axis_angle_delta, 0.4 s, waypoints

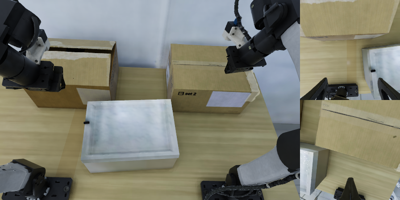R 300 -261 281, 26 18 -95, 28 -96 -10, 0. L 211 250 289, 38 -4 -92, -4 -100 3, 81. Camera -116 -4 720, 56 -4 -83, 1 -100 6

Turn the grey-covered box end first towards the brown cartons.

right position: 2.5 15.7 -5.3; rotation: 0.30 0.45 0.84 27.9
left position: -9.0 -10.1 -4.8; rotation: -0.18 0.88 0.43 7.4; gripper: 8.0
